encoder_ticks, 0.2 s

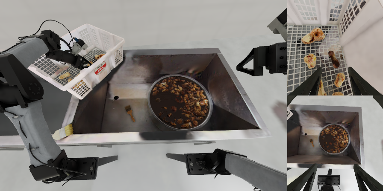R joints -13 76 99 -84 -6 -13, 271 -347 330, 50 -2 -87, 1 -100 3, 90. L joints 13 140 122 -56 38 46, 540 314 81, 34 -56 -75, -67 -71 22, 63. Camera 59 -2 564, 47 -3 -88, -3 -100 1
1895,2912,3178,1093,1983,1902,90,2194,3642,3431,1415,2485,2573,63

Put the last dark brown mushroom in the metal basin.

1895,2912,3178,1093,1983,1902,90,2193,3644,3418,1411,2483,2595,64
